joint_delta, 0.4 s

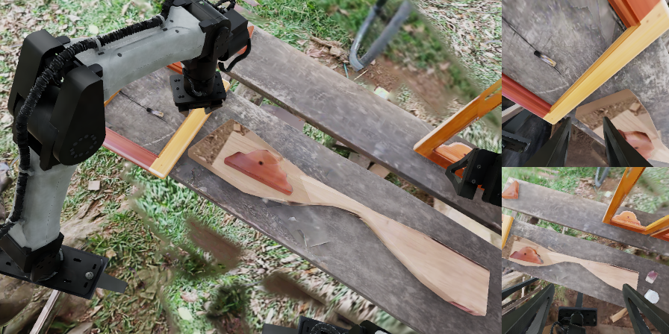R joints -12 77 99 -83 -7 -12, 280 -350 314, 51 2 -86, 3 -100 -1, 94. L joints -25 124 110 -77 -2 -57, 377 138 95, 0 4 -100, 52 -86 -4, 42. Camera -5 17 712, 43 -5 -90, 26 -95 17

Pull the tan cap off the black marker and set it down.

L553483499469444146490
